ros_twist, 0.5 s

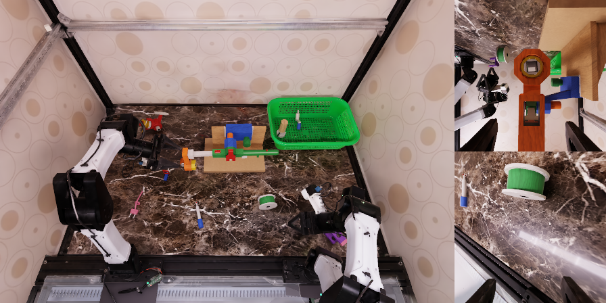R 135 -253 107, 19 60 -78, 22 -80 -56, 61. L 343 167 190, 3 -87 -48, 100 2 2, 64. Camera -89 -15 912, 53 0 -85, 0 -100 0

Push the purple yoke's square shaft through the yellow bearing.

right_twist: {linear: {x: 0.013, y: -0.121, z: -0.009}, angular: {x: -0.47, y: -0.19, z: 0.20}}
right_gripper: {position: 0.062}
left_twist: {linear: {x: 0.000, y: 0.000, z: 0.000}, angular: {x: 0.00, y: 0.00, z: 0.00}}
left_gripper: {position: 0.064}
